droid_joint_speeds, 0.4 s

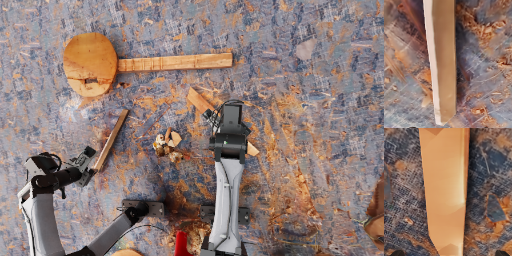R joints -4 109 88 -71 3 -48, 345 -208 92, -5 -4 -100, 70 -71 -1, 69. L joints 38 92 68 -67 -3 71, 205 363 93, -6 4 -100, -54 -84 0, 51. Camera 452 -206 803, -11 19 -98, -2 -98 -19

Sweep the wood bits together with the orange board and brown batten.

done
